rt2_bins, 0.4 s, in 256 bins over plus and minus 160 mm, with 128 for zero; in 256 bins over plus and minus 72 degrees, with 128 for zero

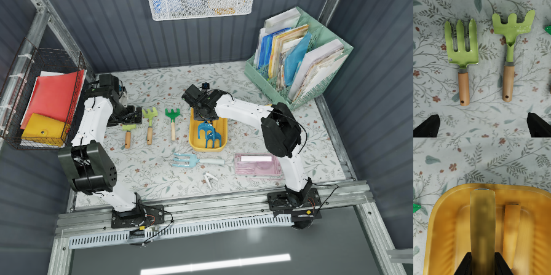R 381 3 92, 49 0 -87, -8 -100 -4, 19. L 347 319 140, 23 0 -97, -1 -100 0, 90. Camera -163 38 922, 46 -3 -89, -10 -99 -2

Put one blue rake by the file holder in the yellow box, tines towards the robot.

0 128 128 128 128 128 128 255 128 128 128 128 128 128 1
